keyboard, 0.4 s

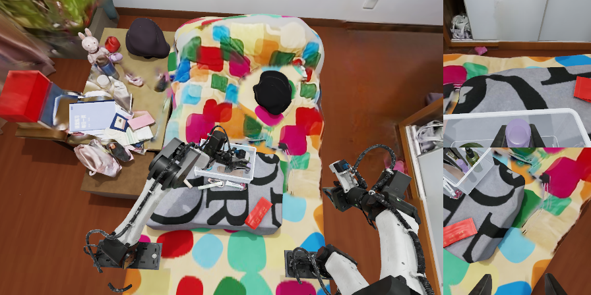R 377 751 194, -27 82 51, 89 1 46, 45. L 126 938 335, 93 31 -20, -21 0 -98, 18. Camera 1016, 1 91 41, 100 -1 0

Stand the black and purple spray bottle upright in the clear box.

L> d1 s1 x13
